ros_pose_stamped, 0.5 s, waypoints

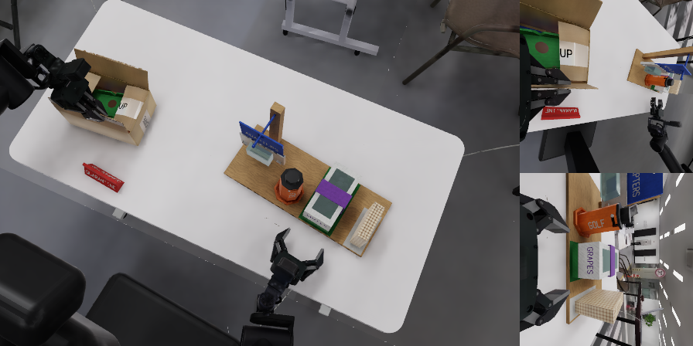R 453 -305 46, 96 -5 -27, -5 -100 0, 93. L 454 310 160, -4 -64 -77, -97 -16 18, 9. Camera 188 -314 1340, 27 15 -95, 49 -87 0
right_pose: {position: {x: 0.4533, y: -0.3048, z: 0.0459}, orientation: {x: 0.795, y: -0.023, z: 0.606, w: 0.015}}
right_gripper: {position: 0.0933}
left_pose: {position: {x: 0.4545, y: 0.3097, z: 0.1599}, orientation: {x: 0.734, y: -0.587, z: 0.198, w: 0.278}}
left_gripper: {position: 0.0085}

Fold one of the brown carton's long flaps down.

right_pose: {position: {x: 0.4528, y: -0.3049, z: 0.0459}, orientation: {x: 0.795, y: -0.018, z: 0.606, w: 0.012}}
right_gripper: {position: 0.0939}
left_pose: {position: {x: 0.4858, y: 0.3112, z: 0.1799}, orientation: {x: 0.748, y: -0.536, z: 0.113, w: 0.374}}
left_gripper: {position: 0.0067}
